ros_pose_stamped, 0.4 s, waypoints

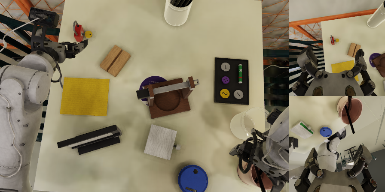R 203 -294 253, -24 -2 -97, -56 -81 16, 120. L 553 244 195, 80 -11 -59, -15 -99 -1, 120. Camera 215 -20 915, 23 2 -97, 7 -100 0
right_pose: {position: {x: 0.2028, y: -0.2940, z: 0.2531}, orientation: {x: 0.946, y: -0.301, z: -0.111, w: 0.047}}
right_gripper: {position: 0.1195}
left_pose: {position: {x: 0.5535, y: 0.2441, z: 0.1955}, orientation: {x: 0.890, y: -0.068, z: 0.450, w: 0.030}}
left_gripper: {position: 0.1202}

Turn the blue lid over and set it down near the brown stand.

right_pose: {position: {x: 0.1846, y: -0.2138, z: 0.1660}, orientation: {x: 0.973, y: -0.178, z: -0.144, w: 0.014}}
right_gripper: {position: 0.1196}
